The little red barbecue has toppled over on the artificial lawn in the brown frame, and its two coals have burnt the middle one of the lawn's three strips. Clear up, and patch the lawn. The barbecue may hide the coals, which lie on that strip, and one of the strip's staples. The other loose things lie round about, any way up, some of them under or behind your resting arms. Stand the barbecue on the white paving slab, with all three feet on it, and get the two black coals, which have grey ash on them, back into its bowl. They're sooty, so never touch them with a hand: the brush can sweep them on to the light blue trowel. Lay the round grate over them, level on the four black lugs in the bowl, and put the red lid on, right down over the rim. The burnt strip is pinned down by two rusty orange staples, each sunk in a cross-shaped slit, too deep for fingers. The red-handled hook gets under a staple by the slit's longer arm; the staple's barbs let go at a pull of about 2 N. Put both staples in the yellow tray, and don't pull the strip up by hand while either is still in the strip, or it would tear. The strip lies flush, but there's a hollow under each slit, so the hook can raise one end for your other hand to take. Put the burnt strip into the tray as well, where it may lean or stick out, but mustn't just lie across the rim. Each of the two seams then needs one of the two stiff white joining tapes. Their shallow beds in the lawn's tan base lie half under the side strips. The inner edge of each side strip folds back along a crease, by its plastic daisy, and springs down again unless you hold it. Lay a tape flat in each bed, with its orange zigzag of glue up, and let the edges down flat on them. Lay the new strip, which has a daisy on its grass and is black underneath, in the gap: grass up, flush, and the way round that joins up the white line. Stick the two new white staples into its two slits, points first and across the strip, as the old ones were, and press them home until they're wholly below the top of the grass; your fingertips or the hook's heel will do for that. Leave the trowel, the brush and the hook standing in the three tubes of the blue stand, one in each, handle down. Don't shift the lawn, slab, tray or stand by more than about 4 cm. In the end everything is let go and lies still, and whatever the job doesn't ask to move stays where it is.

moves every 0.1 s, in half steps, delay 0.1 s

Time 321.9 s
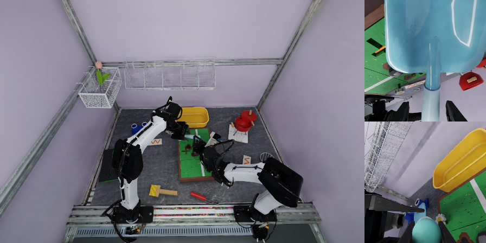C550 R518676365469512594557582508023 L507681368557581508531469590042

R512500499496500498490 L471448496
R522496500496498498490 L477462491
R549484501492494498490 L486476490503512501500
R571472498491492497490 L493486493507518500500
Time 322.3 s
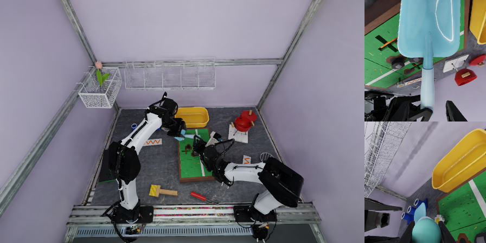C550 R519676366469513594558581508023 L503675368557581510531467589042

R570472493489490498490 L495490496510520500500
R566482491487486495490 L497490499526538502500
R564502488482482491490 L498490501539556505500
R553516486480482489490 L498488501539556505500
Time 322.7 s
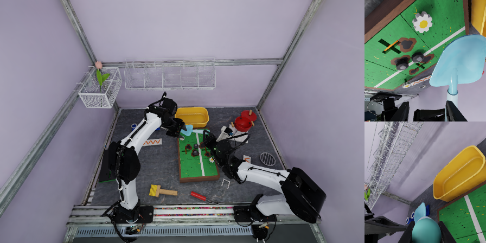C550 R532667368468513594555583508023 L502674367557582509542462583042

R559514484480482489490 L498488501549570505500
R559514484480480489490 L499488503559582506500
R545518481482482491490 L499488503551570504500
R549514484483482492490 L498490504558580507500
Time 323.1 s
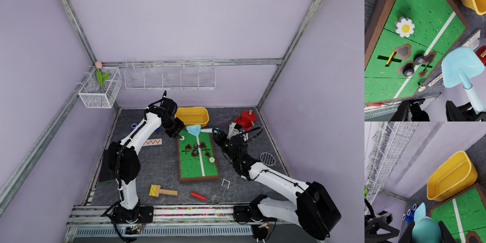C550 R545665369465519592557582505023 L502674367557582508566448555042

R548514482483478492490 L499490506566590508500
R565508485482478495490 L501490504576604509500
R572498485485478496490 L499490506582610510500
R564492483486474497490 L499488506582614510500
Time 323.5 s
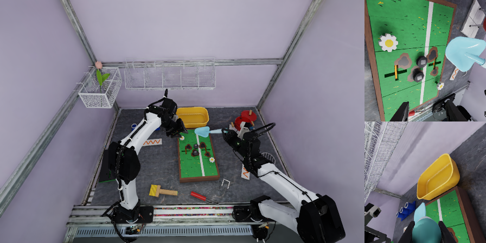C550 R558668369462527589559581500023 L502674366557582508581442506042

R558490482488470496490 L499490506582614510500
R555492482486470497490 L500488507576606509500
R555496482486468497490 L502492506571596508500
R529502483487472499490 L502494506552572506500
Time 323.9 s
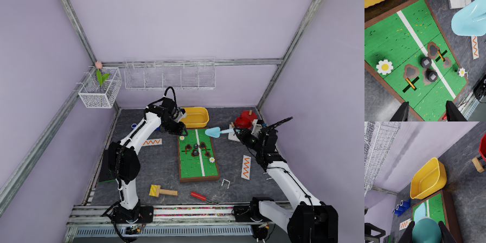C550 R573666370458533585560580498023 L502674366557582508571455446042

R531512481487472499490 L502496506544560504500
R535516481487472502490 L502496506541556504500
R538508484489478502490 L502496506533546502500
R543508485491478501490 L502496506530542501500
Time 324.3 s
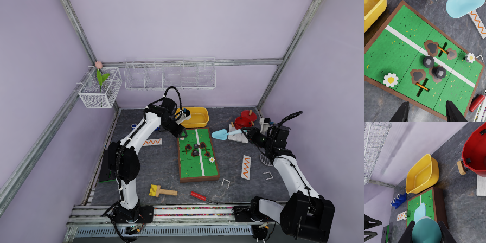C550 R583668370453538579560580497023 L502674366557582508552471419042

R539512483490476500490 L502496506528540503500
R536512485491476501490 L498498501524534503500
R530512484491480501490 L498502497518528502500
R504508481493482504490 L489516469511524509500
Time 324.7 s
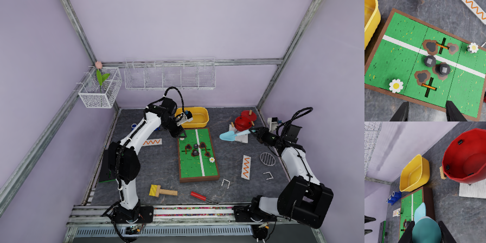C550 R594671370450543575562579497023 L502674366557582508537482409042

R490500482496484505490 L479528444508522516500
R484496484497488507490 L480526446506518515500
R485492488499490506490 L482524442507520517500
R489490491499494506490 L484528441508520519500
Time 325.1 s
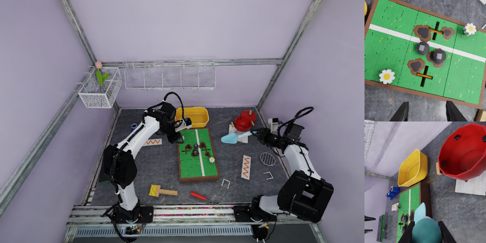C550 R595672369446544572562578498023 L498677358552585505530487406042

R490490492499494506490 L477542426506522523500
R490490492497496507490 L482532445505518518500
R490490492497496507490 L482530449507518517505
R490490492497496507490 L480532446508518519505
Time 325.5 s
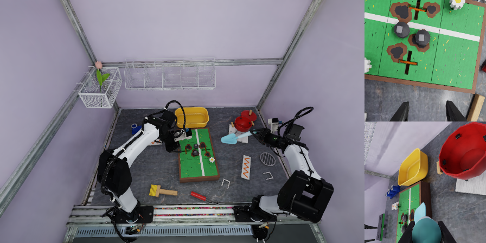C550 R595672369446544572562578499023 L495682347544590501522490403043

R491490494497496507490 L474542430506520523500
R491490494499496506490 L480532446505516518500
R491490494499496506490 L481530450505516518500
R491490494499496506490 L479534447506516520500
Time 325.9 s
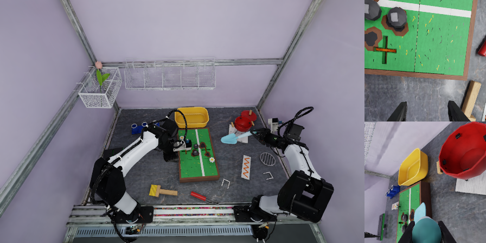C550 R595672369446544571562578499023 L491687337535594499515494401046

R491490494499496506490 L474542430504520524500
R491490494499496506490 L479532444503516519500
R491490494499496506490 L479532447503516519500
R491490494499496506490 L476536444505516521500
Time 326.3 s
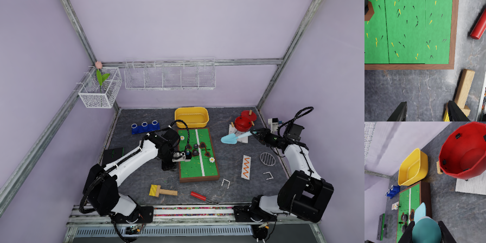C550 R595672369446544571562578499023 L488692326526597499507497400046

R491492494499496506490 L472544430502518525500
R494494495 L479532447503512519500
R495498496 L477528452503510519500
R498498497 L477528455502508518500
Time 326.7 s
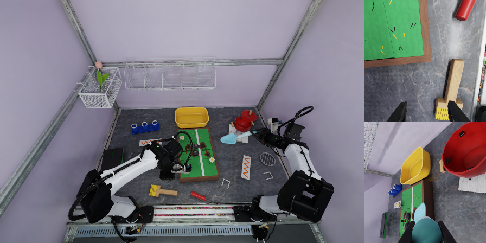C550 R594671368444543571561580499023 L485698316516599499497499400046

L476530451501508519500
L481526462501506516500
L484520470500504514500
L485518474500502514500
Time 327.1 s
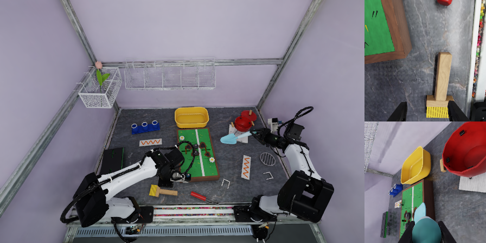C550 R594671368443543570560580499023 L482701309509600499491500400046

L486516476501502512500
L485516478501502512500
L487514480500502510500
L490510485498500508500
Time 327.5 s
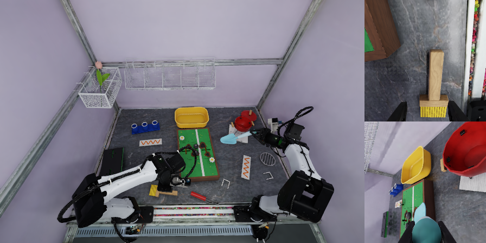C550 R594671368443543570560580499023 L481703305506600500488501401046

L490510485498500508500
L489512483498500508500
L488512482500502510500
L489510488498500508500
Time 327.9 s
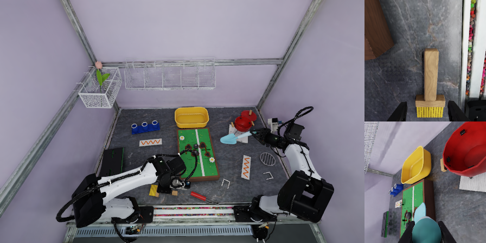C550 R594671368443543570560580499023 L480704303504600500487501401046

L493506493497500507500
L492504496499498506500
L492504496499500506500
L492504496499500506500
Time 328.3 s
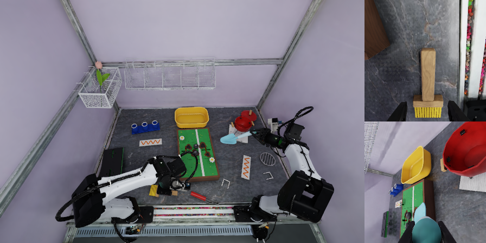C550 R594671368443543570560580499023 L480705303503600501487501401046

L492506496497500507500
L492506496497500507500
L492506496497500507500
L492506496497500507500
L492506496497500507500
L492506496497500507500
L492506496497500507500
L494506495497500507500
L494506495
L495504496
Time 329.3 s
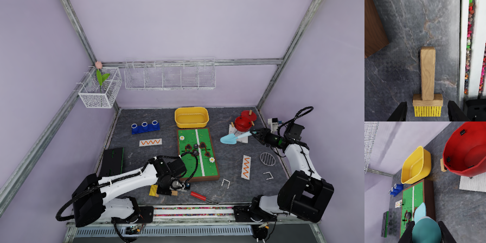C550 R594671368443543570560580499023 L479705302501600501487501401046

L496502498
hold
L496514498
L496528498
L497544499
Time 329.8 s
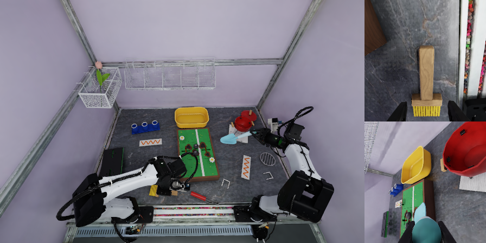C550 R594671368443543570560580499023 L479706302500600500487500401046

L502550503
L507540507
L512534511503500493500
L515528512504500492500
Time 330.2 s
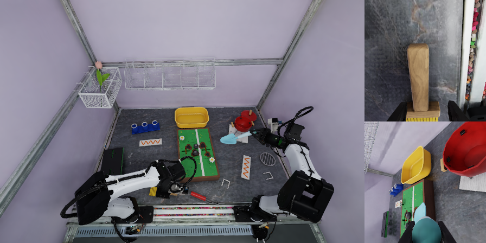C550 R594671368443543570560580499023 L476713300497600498487498401046

L514524510503502493500
L513522508
L511520509
L510520508
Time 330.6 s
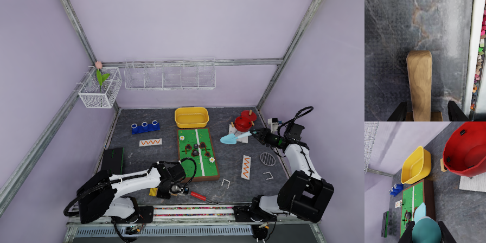C550 R594671368443543570560580499023 L477717301498600499487499401046

L509518506
L510516508
L510516508
L509512506
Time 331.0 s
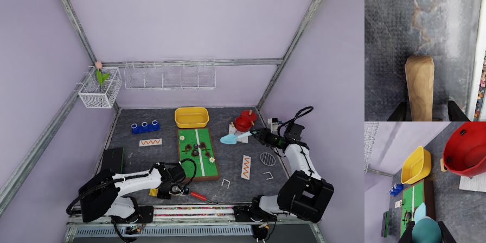C550 R594671368443543570560580499023 L477719301498600499487499401047

L506508505
L507504507
L506502505
L506502505
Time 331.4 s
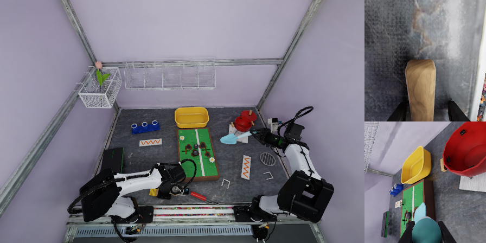C550 R594671368443543570560580499023 L478720301499600499487499401047

L505502504
L505502504
L505502504
L505502504
L505502504
L505502504
L502502503
hold
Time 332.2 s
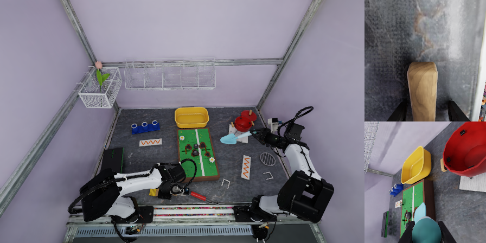C550 R594671368443543570560580499023 L478720301500600500486500401047

hold
L498500501500498500460
L498500501500498500460
L500502500500498500472
